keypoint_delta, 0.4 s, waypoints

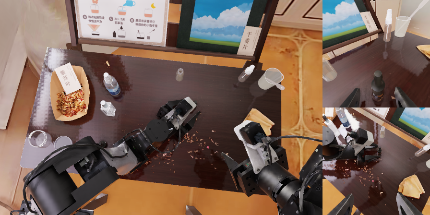R 170 552 46, -35 73 58, 85 0 52, 66. L 88 726 184, 71 29 64, 67 0 -75, 53. Camera 760, 0 97 25, 100 0 0

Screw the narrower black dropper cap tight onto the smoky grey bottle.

R482510555529544430494520481 L412405468486552482488535494
